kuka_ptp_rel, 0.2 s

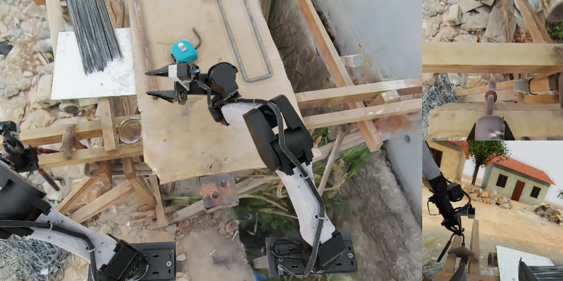R joints 28 141 89 75 -62 2, 427 167 199, -4 98 18, 95 -2 30, 44. L joints 55 122 69 -9 28 41, 330 567 1, 62 9 -78, 13 -99 -1, 17. Camera -22 23 872, 39 0 -92, -4 -100 -1

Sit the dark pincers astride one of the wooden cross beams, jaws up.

R: GRIP(44.9)
L: PTP_REL {A1 -0.01, A2 -0.05, A3 -0.14, A4 0.13, A5 -0.12, A6 0.07}
L: GRIP(0.0)
